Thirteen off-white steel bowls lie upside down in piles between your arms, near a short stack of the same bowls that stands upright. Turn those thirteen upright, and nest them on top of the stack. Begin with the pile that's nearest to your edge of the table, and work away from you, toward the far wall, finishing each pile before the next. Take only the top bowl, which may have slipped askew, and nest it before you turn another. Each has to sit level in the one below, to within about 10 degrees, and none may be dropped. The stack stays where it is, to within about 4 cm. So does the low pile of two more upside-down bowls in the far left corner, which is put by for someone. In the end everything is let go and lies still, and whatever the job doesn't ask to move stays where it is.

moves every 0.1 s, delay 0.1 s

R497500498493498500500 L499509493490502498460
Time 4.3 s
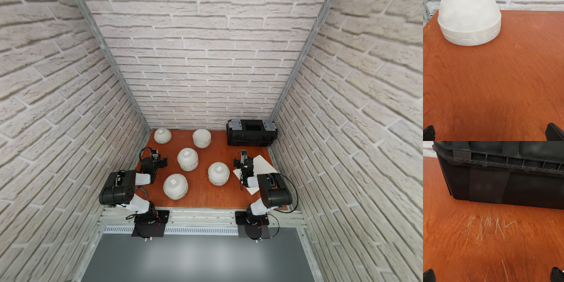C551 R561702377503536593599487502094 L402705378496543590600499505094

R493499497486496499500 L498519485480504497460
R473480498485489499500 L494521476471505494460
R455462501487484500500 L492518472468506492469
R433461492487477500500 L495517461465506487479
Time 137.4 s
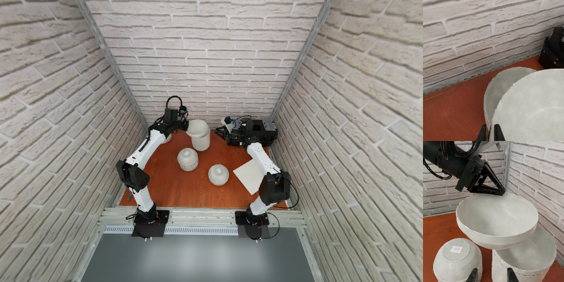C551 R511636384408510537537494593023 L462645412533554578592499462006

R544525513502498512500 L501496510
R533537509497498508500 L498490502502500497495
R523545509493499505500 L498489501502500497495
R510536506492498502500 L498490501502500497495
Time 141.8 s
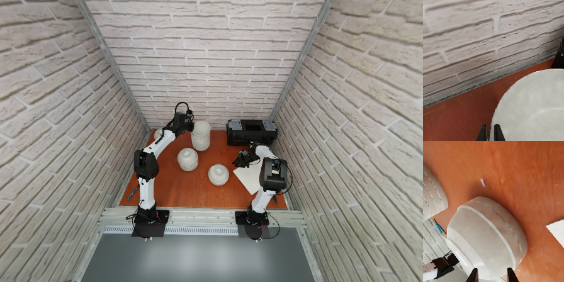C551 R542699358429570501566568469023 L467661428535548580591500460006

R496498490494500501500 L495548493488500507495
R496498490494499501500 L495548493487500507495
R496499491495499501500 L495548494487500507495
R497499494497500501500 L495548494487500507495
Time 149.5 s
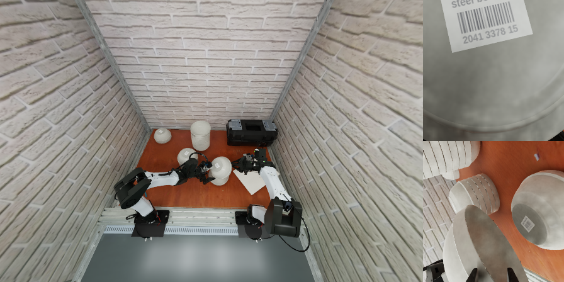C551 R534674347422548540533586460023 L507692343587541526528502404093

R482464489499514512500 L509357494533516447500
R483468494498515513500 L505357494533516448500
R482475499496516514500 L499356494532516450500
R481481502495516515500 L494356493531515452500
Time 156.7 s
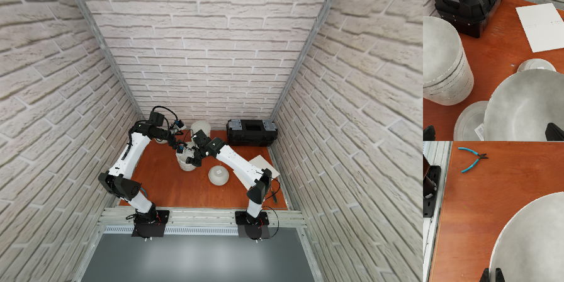C551 R465655336431572500497498600005 L463643371572563530539499408074

L503516513505498508460
L508523515505499505468
L510529512502500503477
L509529509501499502493
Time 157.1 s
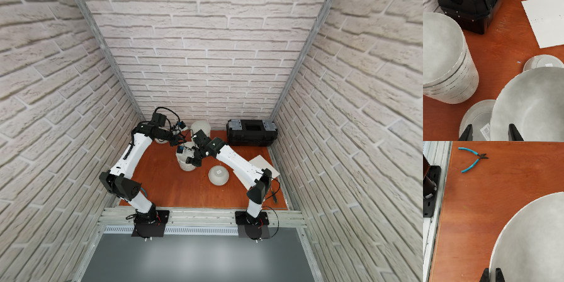C551 R465655336431572500497498600005 L464649373569566531539503408023

L506520506501499502500
L505515504500499502500
L503506503
L502504502
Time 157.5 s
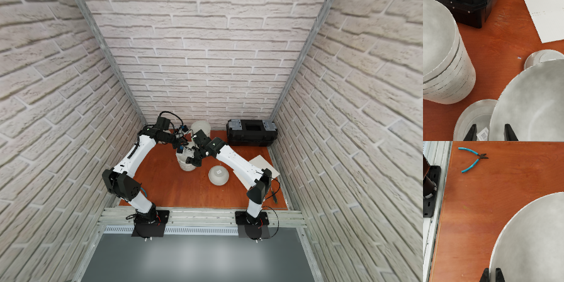C551 R465655336431572500497498600005 L465654374568566530538503408022

L501504502
L500505501
L500505501
L500505501
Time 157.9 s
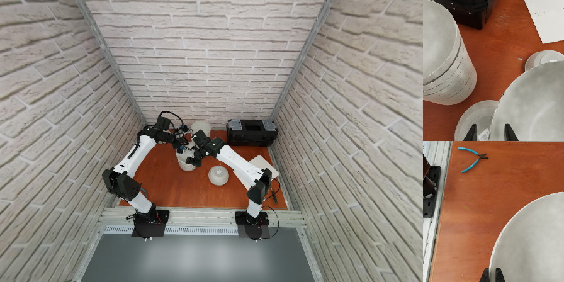C551 R465655336431572500497498600005 L465654374568566531539503408022

L501503501
hold
hold
hold
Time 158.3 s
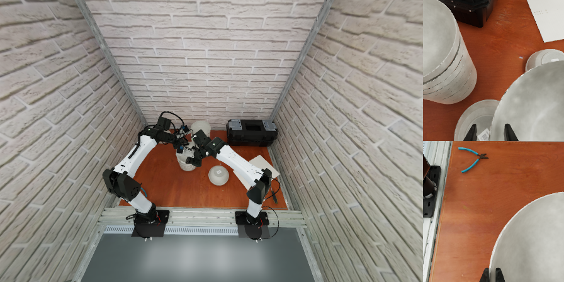C551 R465655336431572500497498600005 L466655374567567531539503408022

hold
hold
L500501500500500500478
L500501500500500500478
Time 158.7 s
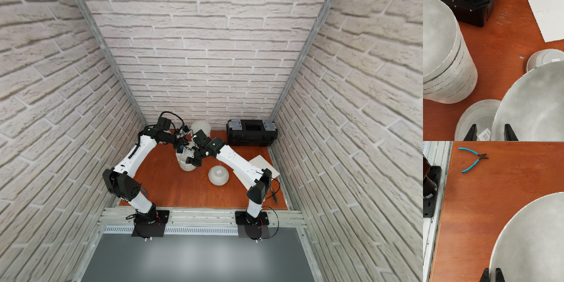C551 R465655336431572500498498600005 L466655374568567531539503408008

L499500500501500500492
L498500501501500500494
L498500501501500500495
L498500501501500500495
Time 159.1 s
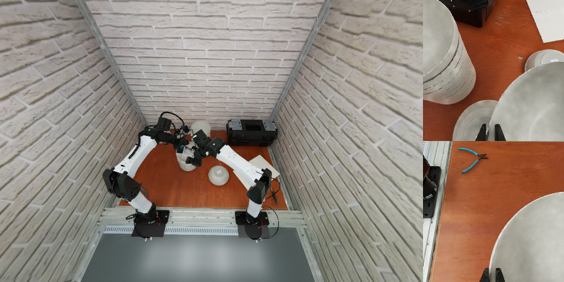C551 R465655336431572500498498600005 L466655374568567531539503408006

hold
hold
hold
hold
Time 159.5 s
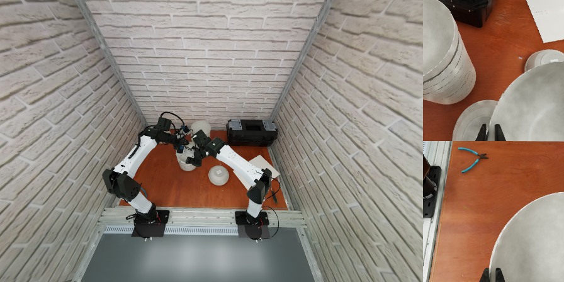C551 R465655336431572499498498600005 L466655374568567531539503408006

R503499498499500499520
R506497496498499498520
R511488494497499497515 L501497500
R516480492497499496500 L503493500
R518467495498499498500 L503492500500499497495
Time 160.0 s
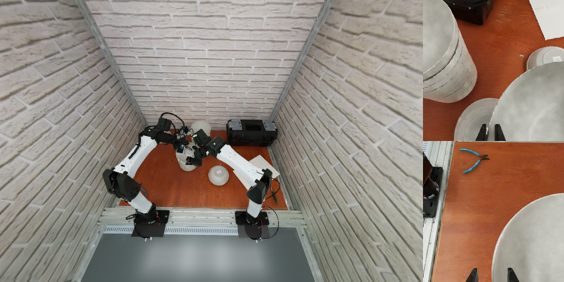C551 R466650335430571500497498600023 L466656374567568531539504408006

R518464498498499500500 L502491500499498497495
R516465515497504510500 L495479512499488496495
R512470531496509519500 L489467523499478495495
R516481552495513526500 L482459532502464493495
